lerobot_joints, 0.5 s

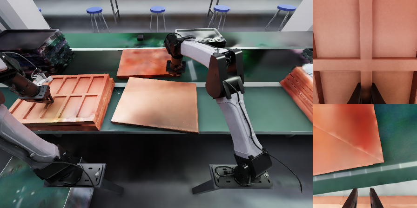R joints 25 144 133 -58 14 30, 533 -106 56, 40 -7 -92, -14 -99 1, 20. L joints 38 102 76 -53 8 34, 301 519 83, 22 1 -97, 4 -100 0, 15. Camera -86 -5 551, 62 2 -79, 1 -100 -1
{"right_j1.pos": 24.9, "right_j2.pos": 144.2, "right_j3.pos": 133.3, "right_j4.pos": -58.4, "right_j5.pos": 13.8, "right_j6.pos": 30.2, "right_grip.pos": 22, "left_j1.pos": 37.6, "left_j2.pos": 101.5, "left_j3.pos": 75.8, "left_j4.pos": -52.6, "left_j5.pos": 8.1, "left_j6.pos": 34.3, "left_grip.pos": 16}

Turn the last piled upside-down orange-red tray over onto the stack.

{"right_j1.pos": 24.9, "right_j2.pos": 144.2, "right_j3.pos": 133.3, "right_j4.pos": -58.4, "right_j5.pos": 13.8, "right_j6.pos": 30.2, "right_grip.pos": 21, "left_j1.pos": 37.1, "left_j2.pos": 100.2, "left_j3.pos": 75.9, "left_j4.pos": -53.2, "left_j5.pos": 9.6, "left_j6.pos": 36.3, "left_grip.pos": 0}
